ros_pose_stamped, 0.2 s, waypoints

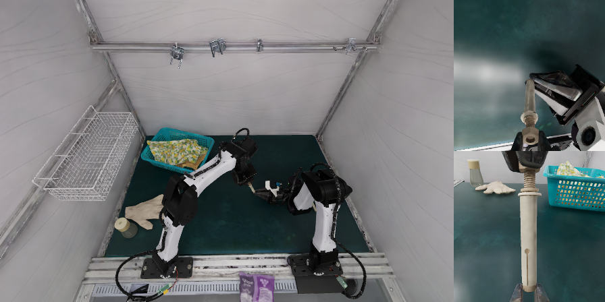R 304 -89 56, 16 98 -10, 99 -16 5, 10. L 304 -44 151, 0 -36 -93, 33 -88 34, 12. Camera -126 68 882, 65 -2 -76, -2 -100 1
right_pose: {position: {x: 0.3044, y: -0.0893, z: 0.0565}, orientation: {x: -0.554, y: -0.494, z: -0.522, w: 0.421}}
right_gripper: {position: 0.0102}
left_pose: {position: {x: 0.3036, y: -0.0441, z: 0.1512}, orientation: {x: 0.969, y: 0.166, z: -0.030, w: 0.182}}
left_gripper: {position: 0.0119}

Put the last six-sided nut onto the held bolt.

right_gripper: {position: 0.0000}
left_pose: {position: {x: 0.3038, y: -0.0429, z: 0.1502}, orientation: {x: 0.982, y: -0.024, z: 0.009, w: 0.185}}
left_gripper: {position: 0.0000}
